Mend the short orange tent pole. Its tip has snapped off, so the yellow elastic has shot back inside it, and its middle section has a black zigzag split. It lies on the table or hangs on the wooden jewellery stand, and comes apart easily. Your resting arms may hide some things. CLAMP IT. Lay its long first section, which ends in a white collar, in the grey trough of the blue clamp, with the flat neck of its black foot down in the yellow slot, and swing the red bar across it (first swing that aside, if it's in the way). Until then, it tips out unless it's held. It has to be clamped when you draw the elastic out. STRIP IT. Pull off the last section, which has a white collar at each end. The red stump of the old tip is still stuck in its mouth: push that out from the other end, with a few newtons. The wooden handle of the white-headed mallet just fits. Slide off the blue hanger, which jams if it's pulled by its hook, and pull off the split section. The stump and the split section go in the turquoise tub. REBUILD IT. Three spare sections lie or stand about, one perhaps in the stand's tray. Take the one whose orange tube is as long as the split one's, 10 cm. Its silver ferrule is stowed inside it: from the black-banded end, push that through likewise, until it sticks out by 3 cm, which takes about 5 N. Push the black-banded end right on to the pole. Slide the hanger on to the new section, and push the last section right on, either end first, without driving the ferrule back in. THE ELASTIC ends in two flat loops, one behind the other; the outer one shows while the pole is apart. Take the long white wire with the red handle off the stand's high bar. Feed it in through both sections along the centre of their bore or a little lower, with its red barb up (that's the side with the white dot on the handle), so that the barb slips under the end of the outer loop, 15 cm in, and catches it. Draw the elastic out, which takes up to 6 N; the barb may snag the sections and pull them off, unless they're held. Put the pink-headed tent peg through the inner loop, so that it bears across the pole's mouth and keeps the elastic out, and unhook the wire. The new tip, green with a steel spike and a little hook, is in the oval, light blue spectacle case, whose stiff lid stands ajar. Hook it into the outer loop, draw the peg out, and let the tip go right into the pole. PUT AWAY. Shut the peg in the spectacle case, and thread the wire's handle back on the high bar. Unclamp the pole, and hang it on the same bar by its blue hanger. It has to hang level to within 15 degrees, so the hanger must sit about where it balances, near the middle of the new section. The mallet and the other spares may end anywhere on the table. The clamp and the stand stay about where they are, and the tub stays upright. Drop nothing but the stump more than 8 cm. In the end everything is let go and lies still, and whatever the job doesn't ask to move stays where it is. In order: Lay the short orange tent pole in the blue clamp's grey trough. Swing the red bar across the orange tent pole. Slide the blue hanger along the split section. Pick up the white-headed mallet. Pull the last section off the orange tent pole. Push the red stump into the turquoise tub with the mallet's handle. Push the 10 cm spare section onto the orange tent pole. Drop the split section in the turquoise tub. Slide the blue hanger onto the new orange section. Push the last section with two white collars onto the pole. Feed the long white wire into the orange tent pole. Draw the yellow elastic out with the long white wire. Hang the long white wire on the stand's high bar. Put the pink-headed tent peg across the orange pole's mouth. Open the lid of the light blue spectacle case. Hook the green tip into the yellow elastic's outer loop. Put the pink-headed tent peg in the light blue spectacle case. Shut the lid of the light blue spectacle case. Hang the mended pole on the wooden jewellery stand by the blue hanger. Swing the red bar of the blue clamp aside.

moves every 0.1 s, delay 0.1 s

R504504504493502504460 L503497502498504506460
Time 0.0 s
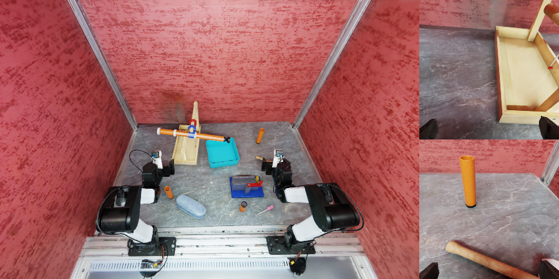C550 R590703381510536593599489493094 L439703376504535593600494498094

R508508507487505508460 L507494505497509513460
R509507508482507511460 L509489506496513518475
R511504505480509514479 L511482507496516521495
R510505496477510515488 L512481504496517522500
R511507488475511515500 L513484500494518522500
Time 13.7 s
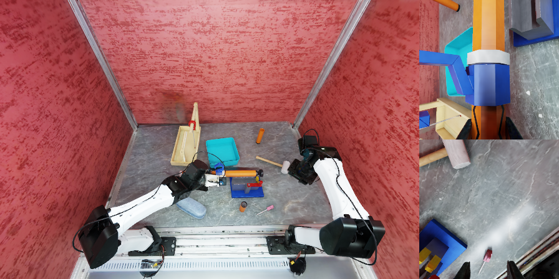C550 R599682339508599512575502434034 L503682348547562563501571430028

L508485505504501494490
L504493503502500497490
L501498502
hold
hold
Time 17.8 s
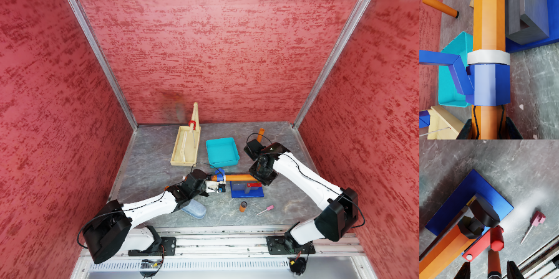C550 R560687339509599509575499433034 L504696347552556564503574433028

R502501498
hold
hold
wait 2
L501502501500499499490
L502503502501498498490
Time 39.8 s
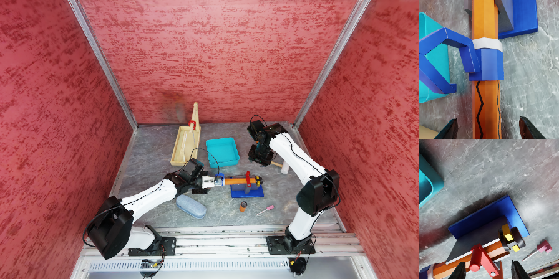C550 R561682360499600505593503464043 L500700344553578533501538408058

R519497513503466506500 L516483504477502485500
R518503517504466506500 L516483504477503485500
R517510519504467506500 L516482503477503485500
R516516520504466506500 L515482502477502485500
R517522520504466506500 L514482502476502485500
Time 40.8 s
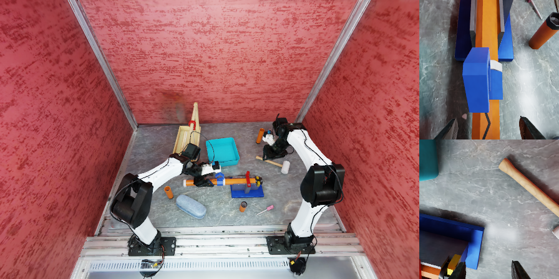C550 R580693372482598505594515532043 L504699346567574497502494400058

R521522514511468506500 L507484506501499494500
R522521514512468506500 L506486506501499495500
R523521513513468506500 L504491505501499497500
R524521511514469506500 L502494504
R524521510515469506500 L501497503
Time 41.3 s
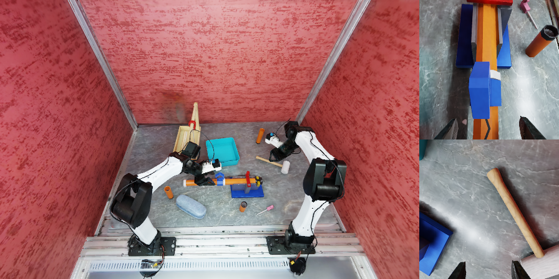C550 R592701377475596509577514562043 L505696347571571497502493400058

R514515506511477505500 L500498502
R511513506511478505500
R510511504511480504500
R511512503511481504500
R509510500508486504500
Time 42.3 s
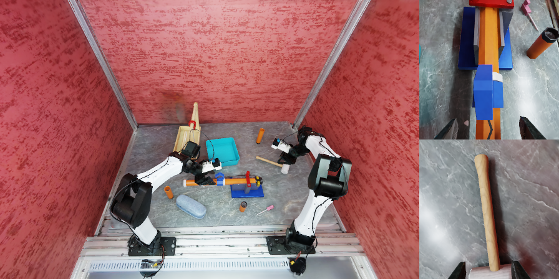C550 R604709381468593517550501587043 L506696347571570497502494400058

R504508498505492504500
R504508498504492504500
R501507497503493504500
R499505497502495504500
R497503497502497504500
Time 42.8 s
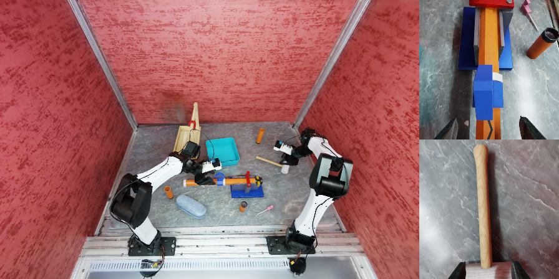C550 R606710381466592519544498590043 L506695347571570497502494400058

R497502497501498504500
R497502496500498504500
R497502496500499504500
R497502496500499503500
R498502497
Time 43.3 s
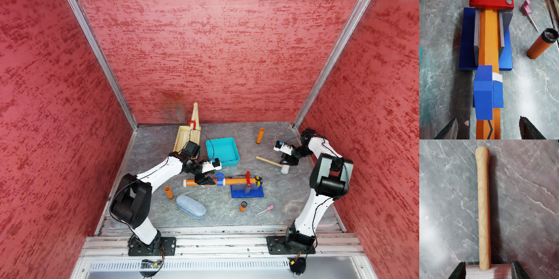C550 R606711381464591519543498590043 L506695347571570498502494400058

hold
hold
hold
hold
L507507499502501499500
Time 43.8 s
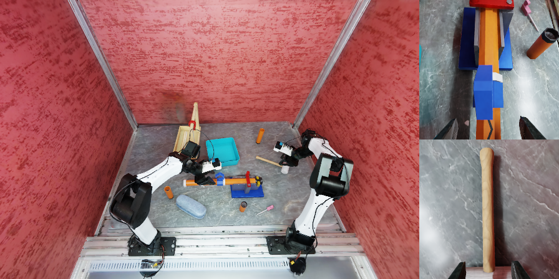C550 R605711381463591519542498591043 L505695347571570498502494400058

L513512497504502497500
L514514497504502497500
L514518494502502499500
L513517496
L512518496
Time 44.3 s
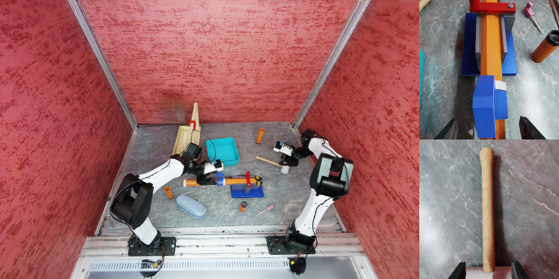C550 R605711381463591519542498591043 L509696348573568501501501400058

L508520495
L506523494496500501500
L506525494496500502500
L507526493495501502500
L508526493495501502500
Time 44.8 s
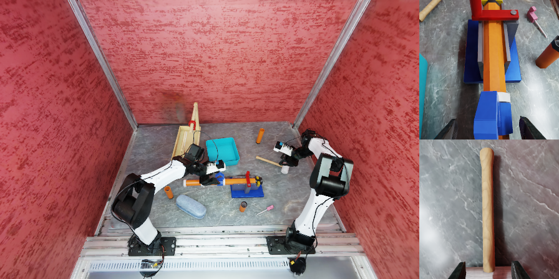C550 R605711381463591519542498591043 L512698349574567503501503400058

L507524493496501502500
L504522493496500502500
L502520493496500503500
L501519493496500503500
L501519493496501503500
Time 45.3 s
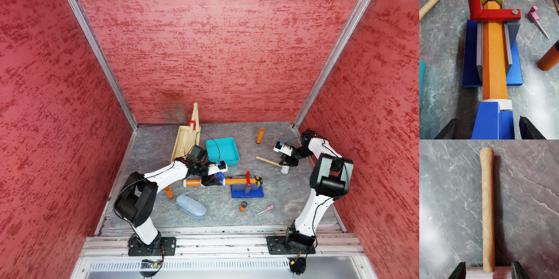C550 R605711381463591519542498591043 L514699349574567503501503400058

L501518493496501503500
L500517493496501502500
L499511495497500502460
L500504498499500501460
L501499500500500500461
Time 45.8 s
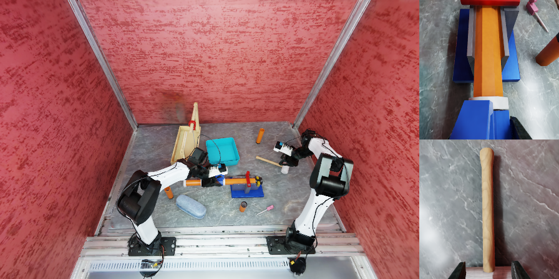C550 R605711381463591519542498591043 L514704347573569500501499400038

L501499500500500500463
L501499500500500500463
L501499500500500500463
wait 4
L499500500500501501490
L498501500499501502490
L496502501499500502490
L492502501499499503490
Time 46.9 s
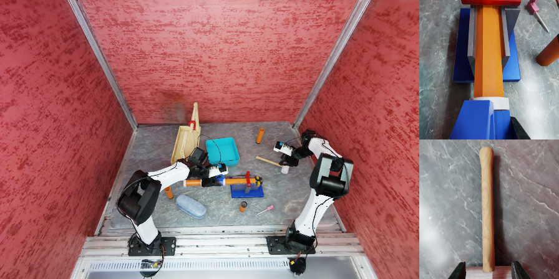C550 R605711381463591519542498591043 L514704347572569500501498400038

L490502502500498503490
L489502502500498503490
L487503501500498502490
L485502500500498501490
L484502500
L482502500499498499490
L481502500
L482502500500499499490
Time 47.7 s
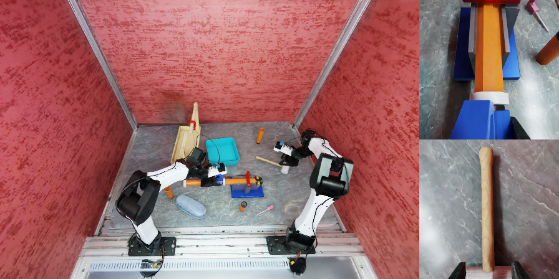C550 R605711381463591519542498591043 L512704347574568500501498400038

L481502500500500500490
L478503500
L500500500500500500490
L500500500500500500490
hold
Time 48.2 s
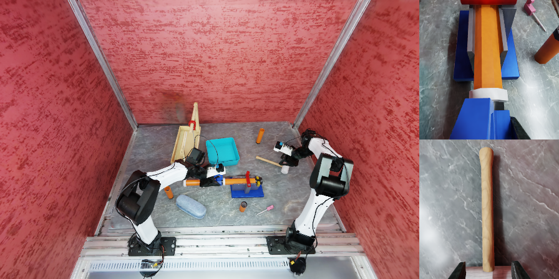C550 R605711381463591519542498591043 L512704347575566499500499400038

L497500502
L495502501499499504490
L493504501498498508490
L492505501498496510490
L492506501498495509490
L489506502499495506490
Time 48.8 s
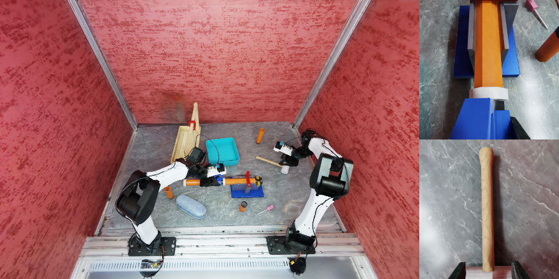C550 R605711381463591519542498591043 L512704347572570499501498400038

L486505503499495503490
L485505503499495501490
L484505501499496500490
L481505501499497498490
L481505501
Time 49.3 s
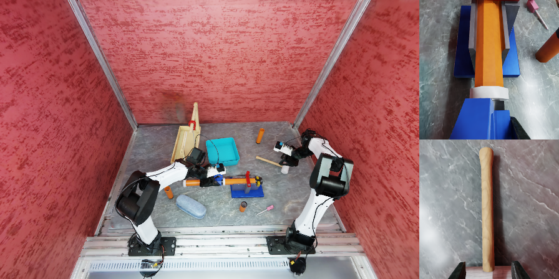C550 R605711381463591519542498591043 L511704347573568500502498400038

L481505501500499501490
L481505501501501502490
L482506501
L481505501500501505490
L481505501500501507490
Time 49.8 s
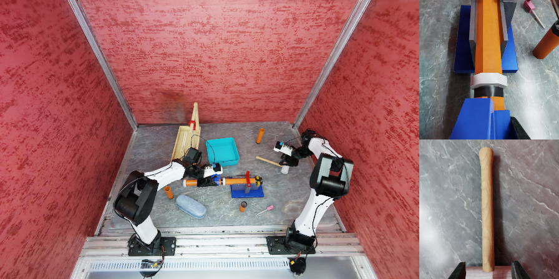C550 R605711381463591519542498591043 L508704347575566498500498400038

L482505502500500507490
L481505502500499507490
L481505502500498508490
L482504502500497508490
L480505502500496507490
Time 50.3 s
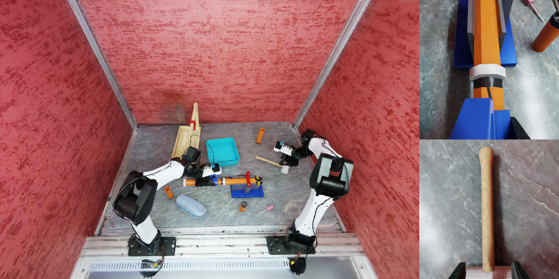C550 R605711381463591519542498591043 L506704347572569497498498400038

L478505502500495505490
L478504501500495504490
L477504501500496503490
L477505502500497502490
L480505502500497502490
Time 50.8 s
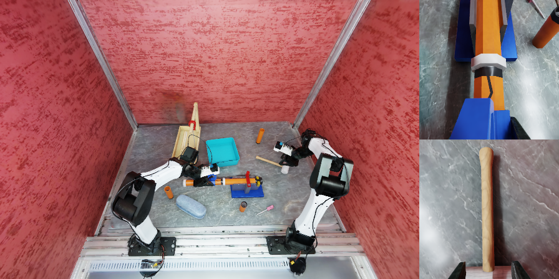C550 R605711381463591519542498591043 L503704347572569498500497400038

L483503501501498501490
L486501501502499501490
L487501501502499502490
L489501501
L489501501
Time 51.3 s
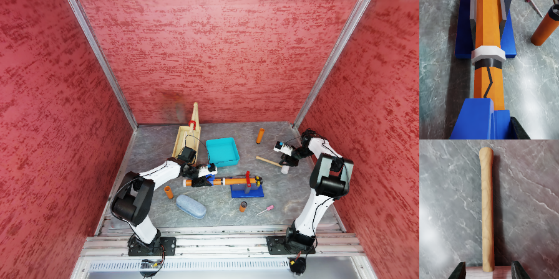C550 R605711381463591519542498591043 L502704347573568498500497400038

L489501501
L489501501
L489501501
L491501501
L494501501
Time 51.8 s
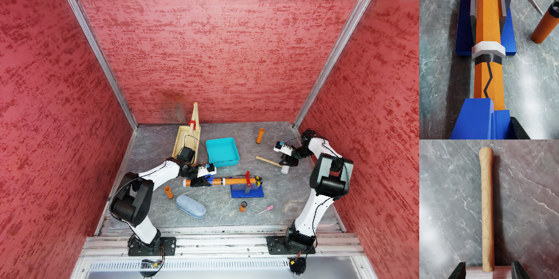C550 R605711381463591519542498591043 L499704347572569499501497400038

L497501501
L499501501
hold
hold
L500501501501500500522
L500501501501500500522
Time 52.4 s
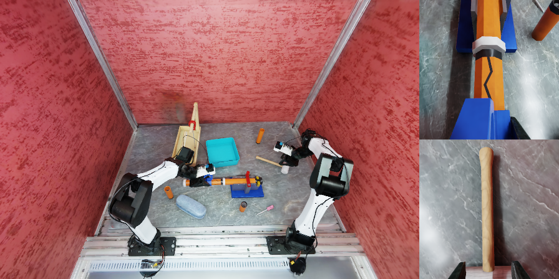C550 R605711381463591519542498591043 L499704347572570499501498400038

L500500501500500500520
L504496500
L506495499500502497500
L506495499500502497500
L497487499500501497500
L488479500500501497500
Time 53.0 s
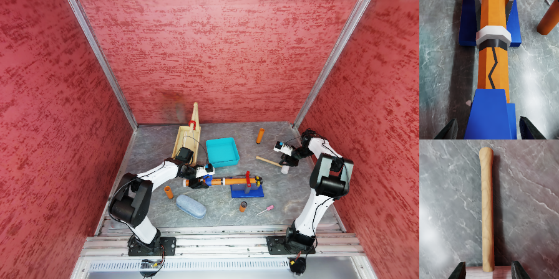C550 R605711381463591519542498591043 L497706347570572501503498400058

L478473500500501498494
L473468500501501498494
L467475496501503501500
L465484493501503504500
L466492491500503505500
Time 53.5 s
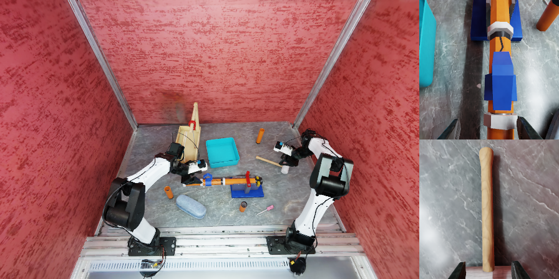C550 R605711381463591519542498591043 L486698350569572504504502400053

L478495490499503504500
L481496492500503505500
L482496494501503505500
L480495496501502505500
L481495496501501504500
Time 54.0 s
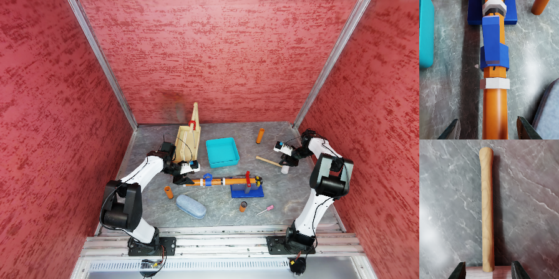C550 R605711381463591519542498591043 L478697348566575503502502400053

L485495496501501504500
L487496496500501504500
L488496496500501504500
L488496497500501503500
L488496497500500503500
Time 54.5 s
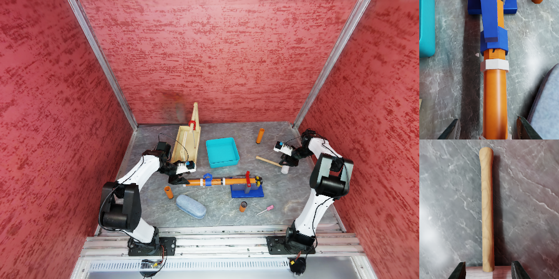C550 R605711381463591519542498591043 L473697348564577504501504400053

L491496497
L494496497
L497496497
L497495497
L497495497
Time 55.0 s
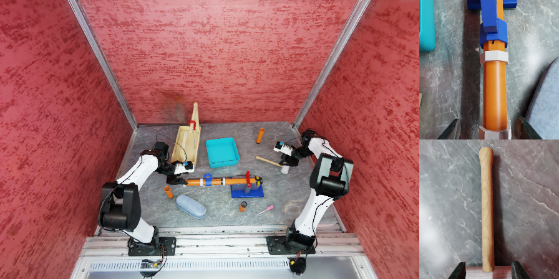C550 R605711381463591519542498591043 L472697348563578504501504400053

L498495497
L498496498
L499498499
hold
hold
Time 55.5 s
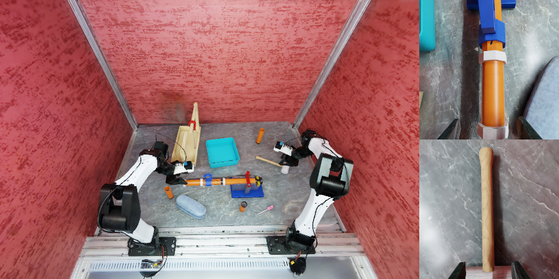C550 R605711381463591519542498591043 L471696347562578504501504400053

hold
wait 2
R494510502 L507506499494502502500
R488520504 L513512498488503503500
R489520503 L512513498488503503500
R487525502 L514520494486502503500
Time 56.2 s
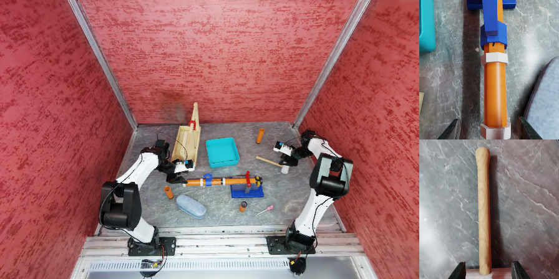C550 R604713382463591520542497591043 L473696349561579499499499400053

R488526504 L512520491486501503500
R490524502 L511516493489501502500
R490524501 L511516494491501502500
R491521500 L509515495493500502500
R492520500 L509514495494500501500
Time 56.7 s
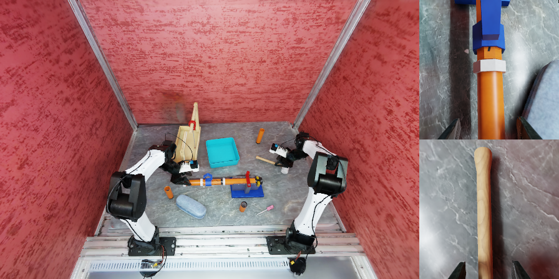C550 R602719384463591521542496590043 L476701347559580490497490401053

R492519499 L508514496496500501500
R494516498 L508515497497500501500
R495513497 L508516496497500501500
R495510495497500501500 L508519494496500501500
R495510495497499501500 L508520493495499501500
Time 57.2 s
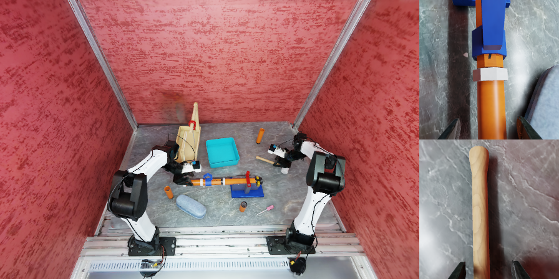C550 R601721385463590522543496590043 L479702348559580490497490401053

R496509495497499501500 L506519493495500501500
R497506496 L505516494496500501500
R498502498 L503514495496500501500
L503513494496500501500
L503513494496500501500
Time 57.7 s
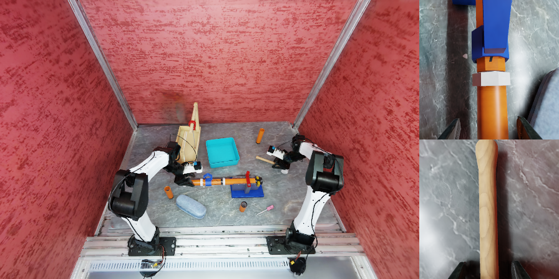C550 R600724383462591519542499591043 L479703348559580490498490401053

R500499500500500500460 L502513493495500501500
R500499500500500500460 L502511494496500501500
R500499500500500500478 L501507497
R500499500500500500487 L501502499
R500499500500500500487
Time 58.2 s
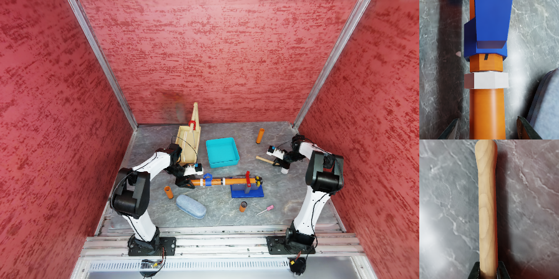C550 R600724383462591519542499591014 L480706346559580487498486401053

R500499500500500500487
L500500499500500500460
L500500499500500500460
L500500499500500500466
L500500499500500500472
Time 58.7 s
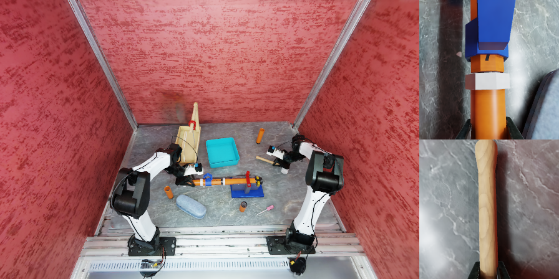C550 R600724383462591519542499591014 L480706346559580488498486401029

L500500499500500500472
L500500500500500500472
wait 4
L497501499500500503490
L494502499499501507490
L491502499499500507490
L488502500499499508490
L486502500499497508490
L486502500499497508490
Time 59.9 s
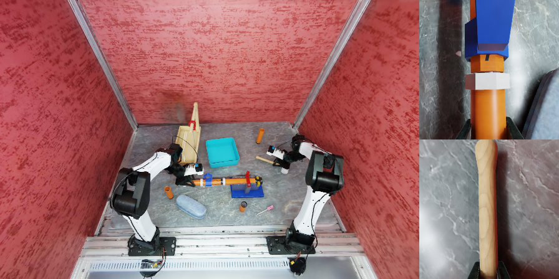C550 R600724383462591519542499591015 L480707346558581487498486401029

L485502499499497506490
L483502499500497505490
L481503499500498503490
L479504499500499502490
L479504500
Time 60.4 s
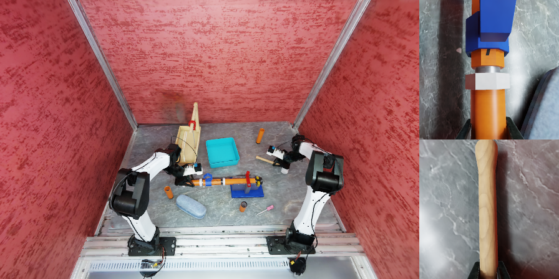C550 R600724383462591519542499591015 L478707346558580488500485401029

L480503500500503504490
L480503500500502506490
L480503500500502506490
L482502501500501505490
L484500501500501503490
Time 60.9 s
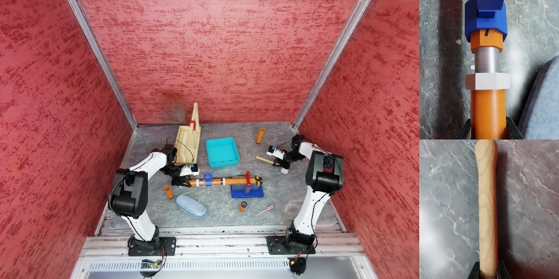C550 R600724383462591519542499591015 L474707346558580488499486401029

L487500501500501503490
L490500501500501503490
L493500501
L495498501
L497497502
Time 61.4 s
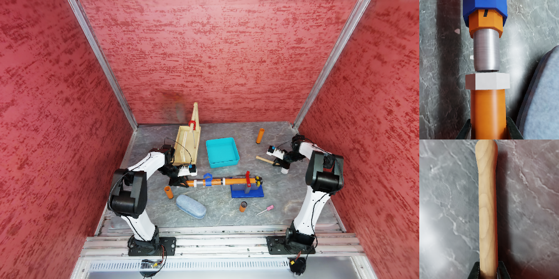C550 R600724383462591519542499591015 L471708345555582487499485401029

L498497503
L500497503
L500499501
L501499500
hold
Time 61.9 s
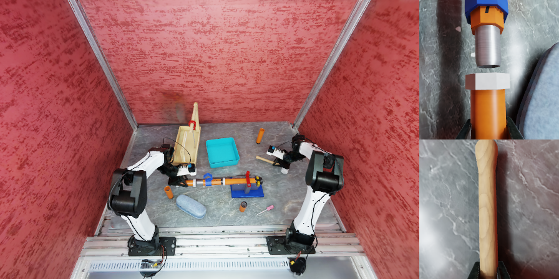C550 R600724384462591519542498591015 L471707346555582487498486401029

R499485499 L500487502
R498470498 L500474504
R486463490494501504490 L501464509503501500490
R475460481490501507490 L503461511506502500490
R465466472485502511490 L505464513510503501490
R459473465482503514490 L506466515514504502490
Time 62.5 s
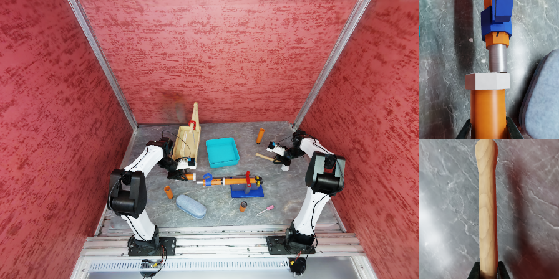C550 R595714382460591514542505591015 L471696352555583491498491400029

R463479467483504514490 L506471515515504503490
R463478468483504514490 L513472519517506502490
R463475469483504514490 L518474523518507501490
R465475472485504513490 L519477523517507501490
R465473473485504513490 L525484527517508500490
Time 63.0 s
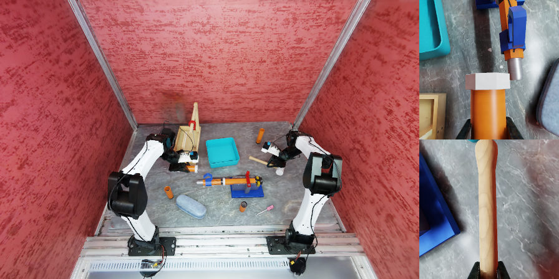C550 R582709371449586496542529586015 L475687359553584502491508401029

R464472472485505514490 L531491530517509499490
R465473472484505514490 L534497532516509499490
R474478479488504511490 L538499533516510498490
R484484485492503508490 L540498533516510498490
R492488490495503506490 L542496533517510497490
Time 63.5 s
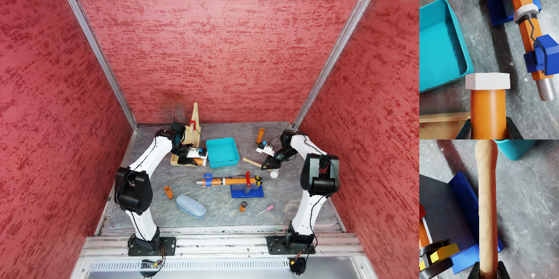C550 R572703364440579485540545579015 L487686368555583507480522405029

R495489493497502504490 L545495530517510496490
R496490494498502504490 L546495528517510496490
R496490494498502504490 L546495527517509495490
R497492495499502503490 L548497527517509495490
R498494496 L548500526516509495490
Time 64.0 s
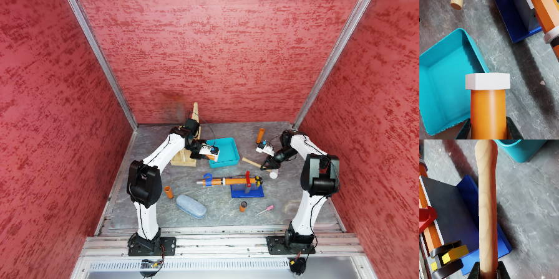C550 R571701363438577485540548578015 L503686376559580511468536412029

R499499497 L547500525515508495490
R499502497 L546505524514508494490
R500504498 L545508523513507494490
R500503499 L543509522512507494490
R501502500 L534505518510505494490
